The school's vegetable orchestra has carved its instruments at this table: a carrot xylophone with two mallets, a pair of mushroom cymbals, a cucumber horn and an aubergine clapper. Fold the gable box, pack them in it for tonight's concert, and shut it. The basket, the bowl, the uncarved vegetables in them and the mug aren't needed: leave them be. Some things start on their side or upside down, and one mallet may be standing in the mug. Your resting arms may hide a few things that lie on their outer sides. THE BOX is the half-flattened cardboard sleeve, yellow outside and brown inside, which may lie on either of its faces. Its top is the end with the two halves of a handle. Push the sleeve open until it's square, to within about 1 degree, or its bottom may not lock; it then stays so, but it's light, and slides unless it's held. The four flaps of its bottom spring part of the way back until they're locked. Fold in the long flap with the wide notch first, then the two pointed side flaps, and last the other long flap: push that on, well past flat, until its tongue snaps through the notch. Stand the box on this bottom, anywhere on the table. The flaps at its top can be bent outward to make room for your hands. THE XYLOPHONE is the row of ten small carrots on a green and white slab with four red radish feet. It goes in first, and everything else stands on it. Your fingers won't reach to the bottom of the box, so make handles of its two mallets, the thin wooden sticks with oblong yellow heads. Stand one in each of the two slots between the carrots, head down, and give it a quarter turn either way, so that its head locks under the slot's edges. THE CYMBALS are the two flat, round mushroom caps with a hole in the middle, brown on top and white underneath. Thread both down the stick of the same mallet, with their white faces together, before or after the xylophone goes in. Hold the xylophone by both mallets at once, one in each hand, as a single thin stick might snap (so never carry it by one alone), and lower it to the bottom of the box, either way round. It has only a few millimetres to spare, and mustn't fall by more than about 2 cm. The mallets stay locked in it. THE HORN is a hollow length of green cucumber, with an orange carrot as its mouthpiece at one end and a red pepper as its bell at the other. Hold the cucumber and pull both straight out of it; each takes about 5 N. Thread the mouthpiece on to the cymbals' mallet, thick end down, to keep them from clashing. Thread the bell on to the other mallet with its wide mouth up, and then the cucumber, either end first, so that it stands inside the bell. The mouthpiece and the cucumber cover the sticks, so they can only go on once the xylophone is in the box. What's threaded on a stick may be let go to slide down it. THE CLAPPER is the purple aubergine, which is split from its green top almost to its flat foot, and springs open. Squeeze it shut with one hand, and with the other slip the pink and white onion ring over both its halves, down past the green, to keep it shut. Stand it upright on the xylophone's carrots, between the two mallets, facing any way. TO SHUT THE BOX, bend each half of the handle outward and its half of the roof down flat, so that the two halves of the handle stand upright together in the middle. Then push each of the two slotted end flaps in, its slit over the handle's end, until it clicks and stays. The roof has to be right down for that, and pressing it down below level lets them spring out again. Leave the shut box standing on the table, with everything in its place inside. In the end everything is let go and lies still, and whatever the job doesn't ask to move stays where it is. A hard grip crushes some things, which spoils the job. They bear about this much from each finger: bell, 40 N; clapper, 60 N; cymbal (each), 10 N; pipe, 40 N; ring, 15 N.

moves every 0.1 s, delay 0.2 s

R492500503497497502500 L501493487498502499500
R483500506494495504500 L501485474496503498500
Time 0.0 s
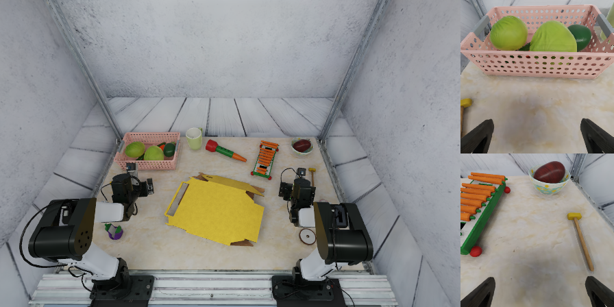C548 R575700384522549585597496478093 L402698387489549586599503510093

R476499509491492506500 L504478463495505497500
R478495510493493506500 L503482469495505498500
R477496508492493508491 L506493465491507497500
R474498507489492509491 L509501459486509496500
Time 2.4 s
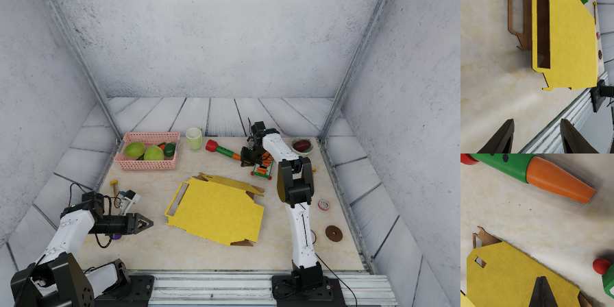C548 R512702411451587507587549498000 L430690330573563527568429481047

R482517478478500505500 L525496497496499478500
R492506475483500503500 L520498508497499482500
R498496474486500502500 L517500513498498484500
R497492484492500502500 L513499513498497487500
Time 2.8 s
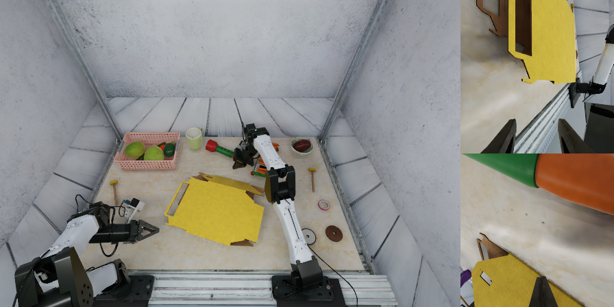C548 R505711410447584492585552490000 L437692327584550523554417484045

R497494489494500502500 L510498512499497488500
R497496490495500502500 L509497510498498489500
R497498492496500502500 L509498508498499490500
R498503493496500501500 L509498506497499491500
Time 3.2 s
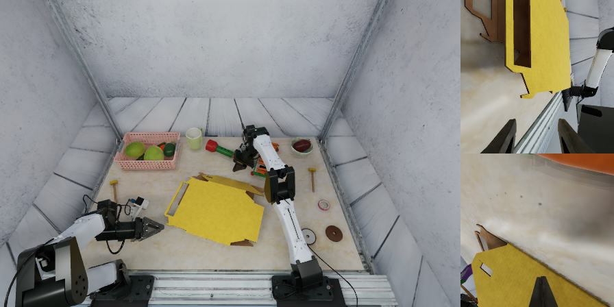C548 R505708408446583489584553488000 L439694331587544524548413486045

R499503495 L509498505497499491500
L508498504497499491500
R499497500 L507496501498499492500
R499497501 L505495499498500493500
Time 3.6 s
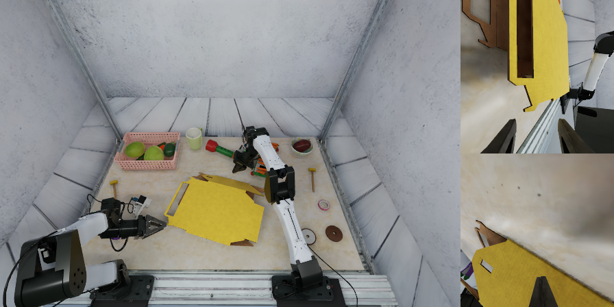C548 R505709406445582486583553485000 L441696333588541523545412487045

R500497501 L505494498498500494500
R500497501 L505494497498500494500
R500497502 L505494497498500494500
R500497502 L504495496498500495500
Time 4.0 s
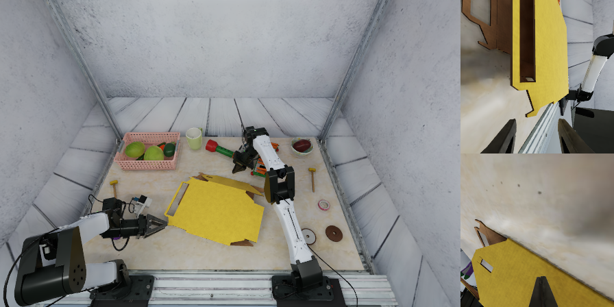C548 R504709405445582485583553485000 L442696334589540524543411488045

R500497502 L503496497499500497500
R500497502 L502498498
R500497502 L501499498
R500498502
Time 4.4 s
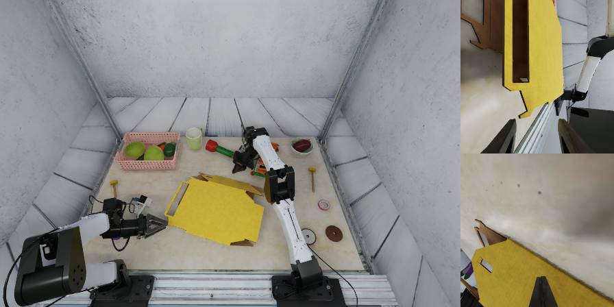C548 R504709406445582486583553485000 L443694333590536523539409489045

R500498501
hold
hold
hold
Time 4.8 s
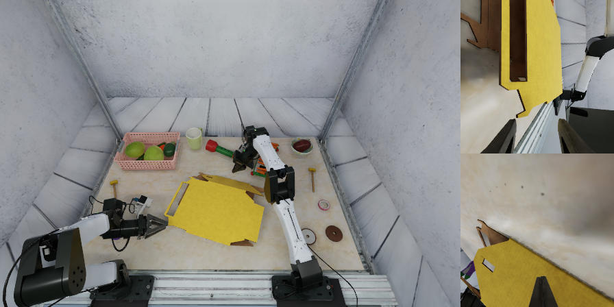C548 R504709406445582486583553486000 L443694333590536524539409488045

hold
R499504496 L508501503
R498508491 L517502506499500500500
R496509487500499500500 L524502510
R493503494505499501500 L524501517
R493500500507499502500 L518500522501495501500
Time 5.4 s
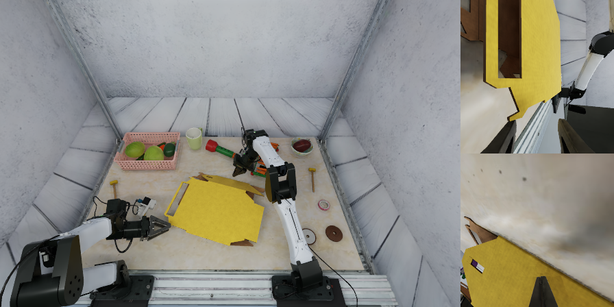C548 R505713400446582481584551483000 L448695330592535518537408489045

R495499501505500501500 L513498525502494502500
R497499502504500501500 L511497525503493502500
R497500499 L511497523504494502500
R498501496 L507498519505495502500
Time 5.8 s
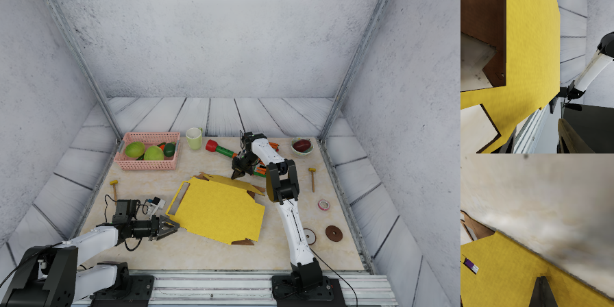C548 R503713400445582484584553486000 L455695332592535517537407492045

R499502495 L502497519506495502500
R499502495 L499496518507495502491
R499502494 L499497516506496502491
R499503493 L499498514506497502482
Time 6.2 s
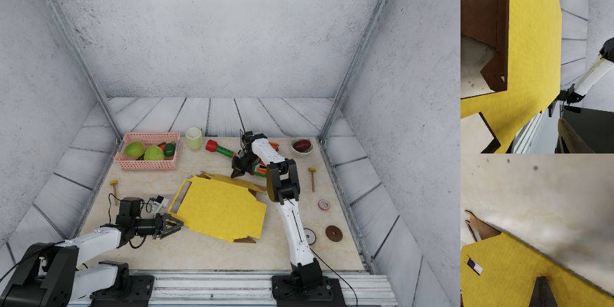C548 R503713401445582486583554487000 L457695333592535518537407494041

R499503493 L499498513507497502482
R500503493 L500497512507498502482
R499503493 L500497509506498501485
R500503494 L500498506503499501488
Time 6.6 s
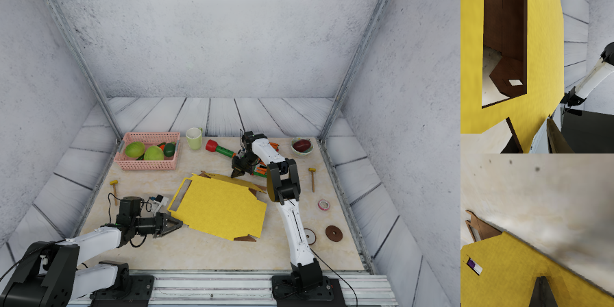C548 R503713401445582487583554487000 L457695335591536521538408492016

R500502496 L499499503501499501492
R501502497
R501502497 L499501501
R501502497
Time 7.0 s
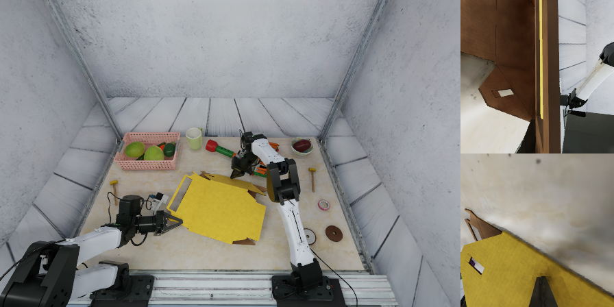C548 R502713400445582486583554487000 L457695336591535522538408490002

R501502496 L502495502
R501502494497499500500 L504490504500498501498
R502501493496499501500 L506485506
R503501493495499501500 L507481508500497499498
R502501491495498502500 L508480510500497499498
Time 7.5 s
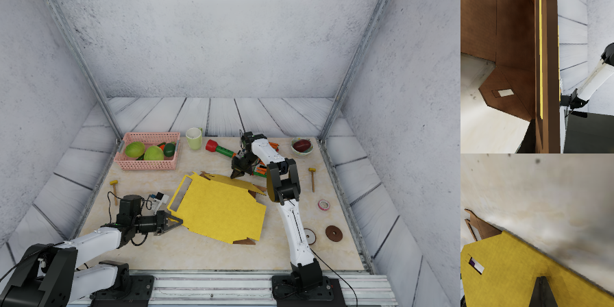C548 R503713400445582486583554487000 L458694336590537523540409490002

R501502489494497502500 L508480512501497499498
R500502488494496502500 L508480513502497499498
R498503487493496503500 L508480514503496498498
R497505484493496503500 L508481514504496498498
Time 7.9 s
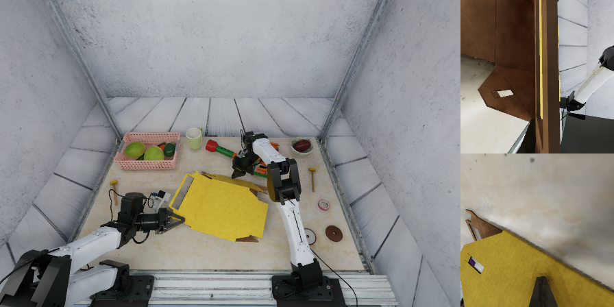C548 R504712400445582485583553486000 L460690337590538523540409493002

R496507482492496503500 L508482514504496498498
R494508479491495503500 L509482516505496498498
R492509475490494503500 L509481517505496498498
R491511469489493503500 L510482518505495499498
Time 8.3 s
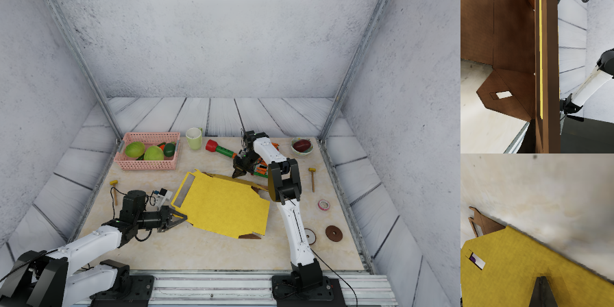C548 R505711400444582485583554487000 L462689338589538524540409495002

R489512463488493503500 L510484519505495499498
R489513461486493503500 L509486519505495499498
R488515459484494502500 L507489517505495498498
R487516460483494502500 L504490515504496498498
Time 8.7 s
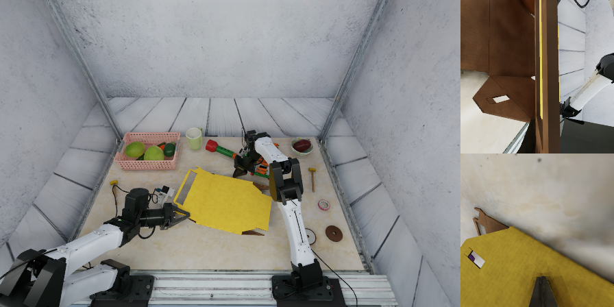C548 R505709400444582487583556491000 L465686340589538526541409495002

R487517459482494501500 L503492513503496499498
R486517459482494501500 L501493511503497499498
R486517459482494501500 L501493511503497499498
R487518459482495501500 L501495511503497499498
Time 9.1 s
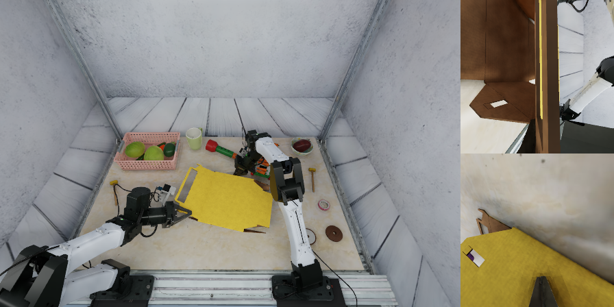C548 R505709400443581488582556492000 L466686341589537527540409494002

R487518459481495501500 L501498511503497499498
R486518459481495501500 L501498510502497499498
R486518459481495501500 L500497509502497499498
R486518459481495501500 L500497508501497499498
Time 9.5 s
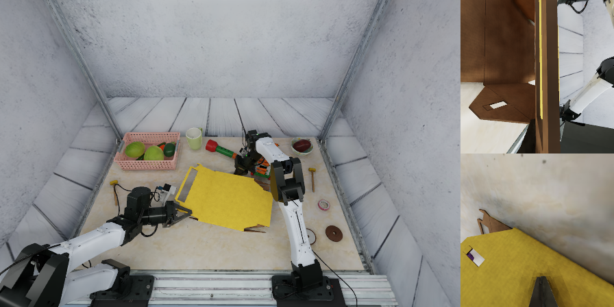C548 R505709400443581488582556493000 L466686342589537527540409493002

R486518459481495501500 L500497507501497499498
R491513472481495501500 L500497507501497499498
R496508485482495501500 L500497507501497500498
R497506493484495502500 L499498507501497500498
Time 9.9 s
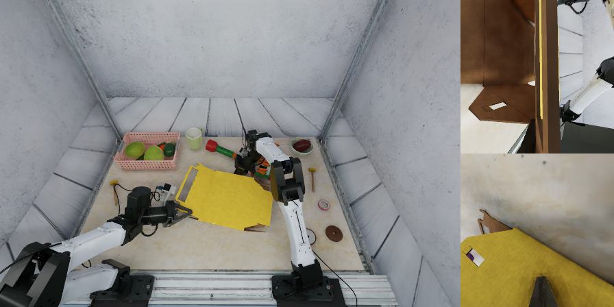C548 R505709400443581487582556492000 L466686342589536527539408493002

R504503494494493505500 L499498506501497500498
R511499494503492508500 L499498505
R521496493510489510500 L499498504
R526494497515486511500 L498499504
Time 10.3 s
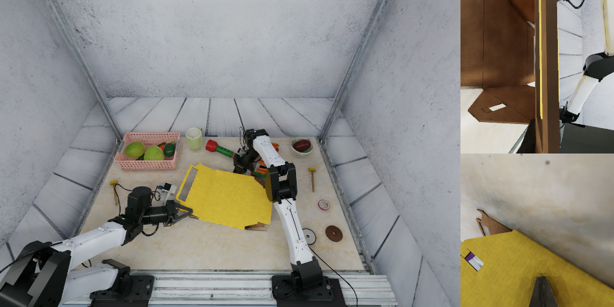C548 R505709400442579479581558493000 L467686343589536528539408493002

R529492502520484512500 L497500505
R530489505523482513500 L497500505
R531486506525482514500 L497500505
R531484508527481514500 L497501504
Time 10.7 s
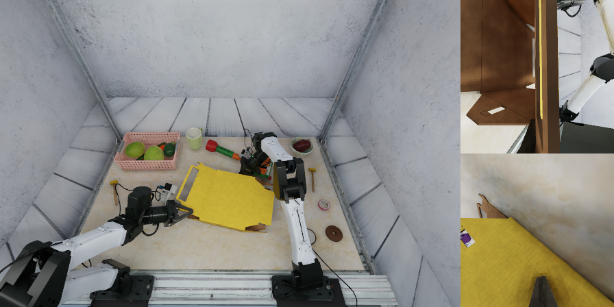C548 R513709397438575480575565509000 L467685343589535528539408493002

R530482508528482514500 L498501502
R530482507530482513500
R531483503531483513500
R532485501532484512500
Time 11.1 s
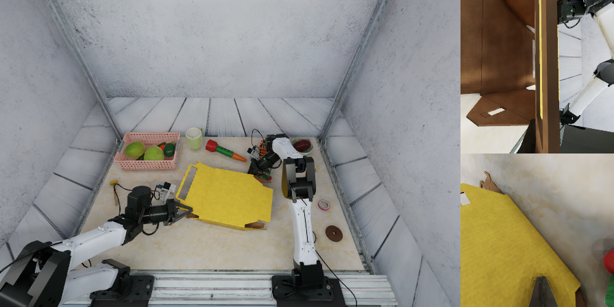C548 R522708396432572483565569533000 L466685344588536530539408493002

R533489497532484512500 L500501498
R534493495532485511500 L500501498
R534497491533485510500 L500501498
R535498489535486509500 L501501497
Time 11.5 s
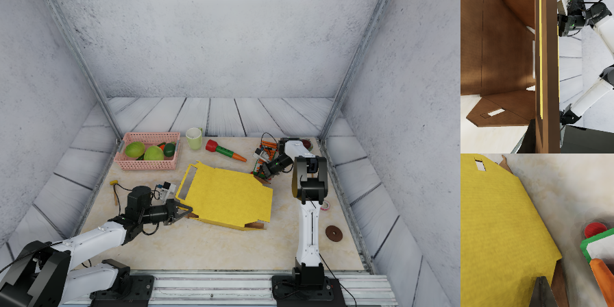C548 R533707391427568488552565556000 L466685344588536531540409493002

R536497490538487509500 L502501495499503499498
R537496494541488508500 L504501493499504499498
R526494504535491506500 L504501492499504499498
R526496503535491505500 L503501493499504499498
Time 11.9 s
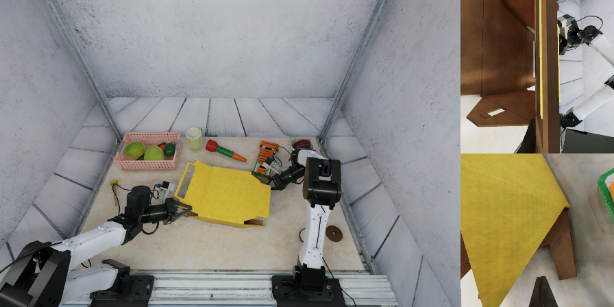C548 R543709381423564493540555573000 L465685346587536533540409494002

R528497500536491505500 L503501493499503499498
R523496501529493504500 L503501494499503499498
R527496502529495503500 L503501494499503499498
R525495503530495502500 L502501494499503499498
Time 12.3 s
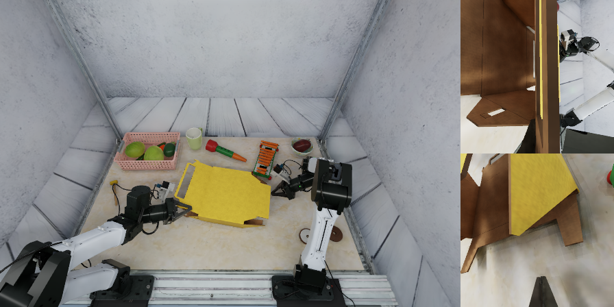C548 R550711375421561501531540586000 L465685346587536533540409494002

R523496499528495502500 L502501495499503499498
R520494505524497501500 L502501495
R518494507522497501500 L501502496
R516494507520497501500 L500502497
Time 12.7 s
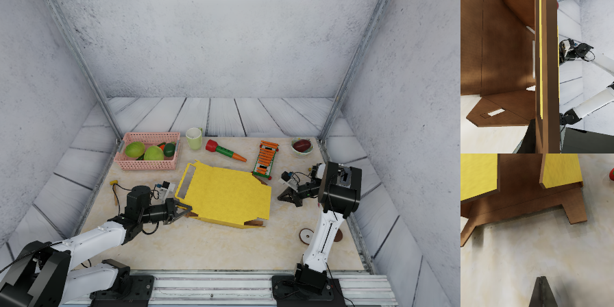C548 R555712372420559507526525593000 L466685345588536532540408493002

R516495505519498501500 L500501498
R516495505517499501500
R515495506516500501500
R514494507516500501500
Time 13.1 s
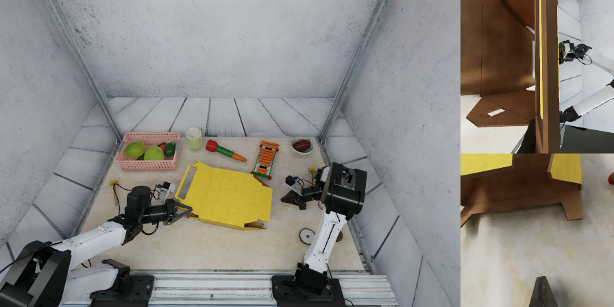C548 R558713370419558510523516596000 L466685344588536531539408493002

R514494507515500500500
R514494506515500500500
R512493508513501500500
R510493510511501500500
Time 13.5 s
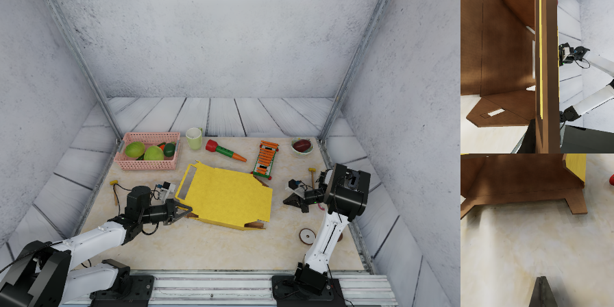C548 R560714368419557512521509597000 L466685344588536531539408493002

R509493511510502501500
R508493512509502501500
R508493512509502501500
R509493511508503501500
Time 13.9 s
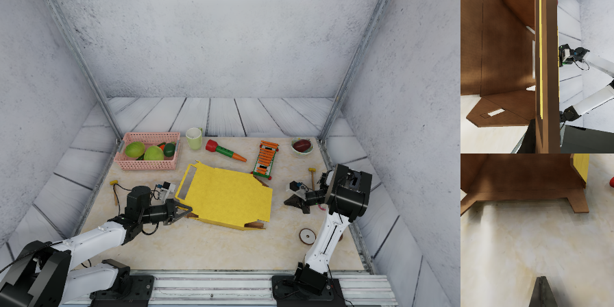C548 R561714368419557513520506598000 L466685344588536531539408493002

R508494510507502500500
R506495509505502500500
R503496507504500500500
R501497504
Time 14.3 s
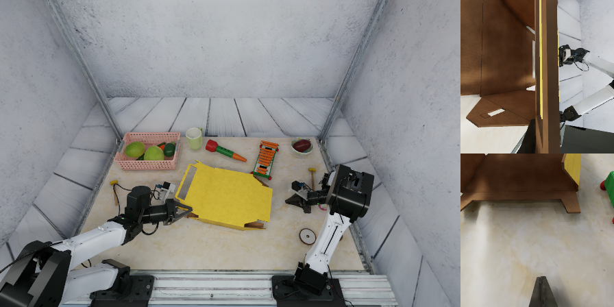C548 R562713370418555517522501598000 L466685344588536531539408493002

R501499502
hold
hold
hold
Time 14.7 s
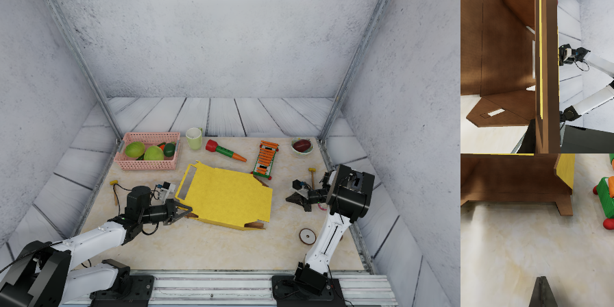C548 R563712371418555519521499598000 L466685344588536531539408493002

R489496507491502499500 L499500497
R478491515484503499500 L499500494
R470487522477506499500 L498500491
R467486523473507498500 L498499490
R469487521470510497500 L498499491
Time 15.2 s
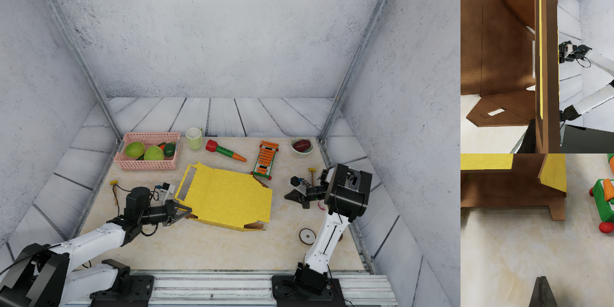C548 R558709376419556516522505597000 L466685342588535530539408493002

R472489519468512496500 L498499492
R471492518467513495500 L499499496
R471496517466514494500
R471500517465514494500
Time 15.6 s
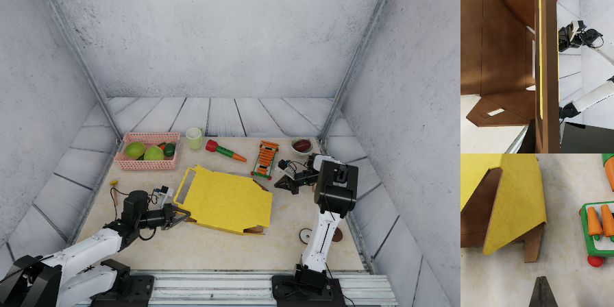C548 R548701386421560510529524593000 L465685339589535530539408493002

R471504517464515493500 L500499502
R472506516465516492500 L500499502
R472506515466517491500 L500499502
R473510511467517490500 L500499502
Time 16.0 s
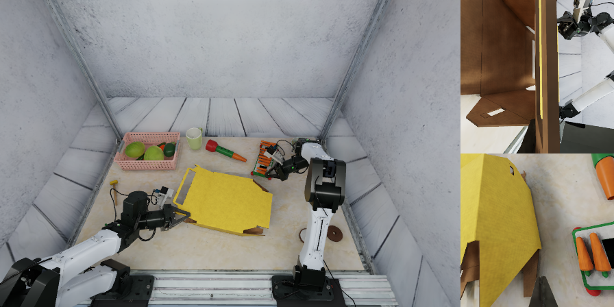C548 R538696394424565503540543581000 L465685339589535530539408493002

R474513510468517490500 L500499502
R476520505468518489500 L499499502
R477523503469518489500 L499499502
R478527500471519488500 L499499502
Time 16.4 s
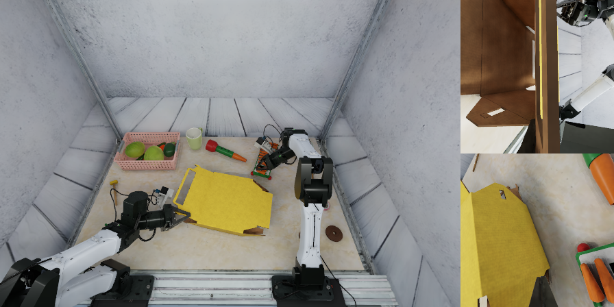C548 R528693400428569497553558562000 L465685339589536530539408493002

R479530500472519487500 L499499502
R479532499474519487500 L499500502
R479533501475519486500 L499499502
R479533501477519486500 L500500502
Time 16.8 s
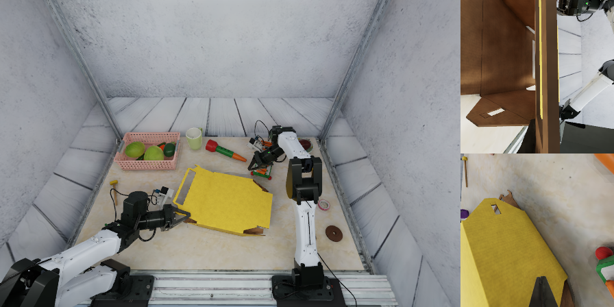C548 R520697400433573491566566537000 L465685339589536530539408493002

R478533502478520485500
R478533501479520485500
R479533502479521485500
R479534502480522484500
